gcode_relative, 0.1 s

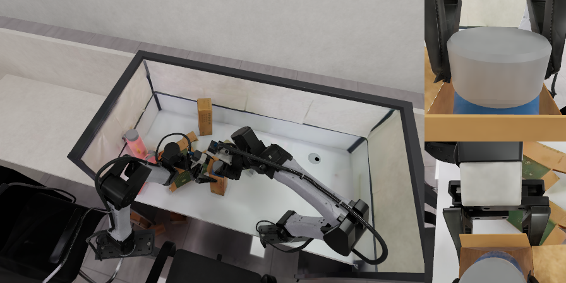R 213 -67 229, 22 62 -75, 92 -39 -4, 43. L 217 -57 165, -40 -92 1, -92 40 2, 61. Camera -118 -24 982, 50 -3 -86, -7 -100 -1

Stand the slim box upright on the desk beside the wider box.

T1 G91 G1 X0.0 Y-0.1 Z-2.5 A0.0 B0.0 C0.0 S33.0
T2 G91 G1 X0.0 Y0.0 Z0.0 A0.0 B0.0 C0.0 S50.3
